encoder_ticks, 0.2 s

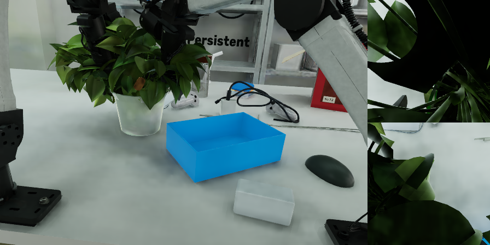R joints 52 132 121 -55 15 50, 370 92 114, 44 15 -88, 1 -99 -16, 63. L joints -6 100 78 -53 8 -9, 373 244 113, 23 -16 -96, 1 -99 17, 60. Camera -296 -18 281, 93 9 -35, 11 -99 4
2639,3551,3429,1417,2218,2620,63,1974,3188,2940,1441,2140,1943,60

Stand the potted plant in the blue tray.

2639,3551,3429,1417,2218,2620,23,1974,3188,2940,1441,2140,1943,21
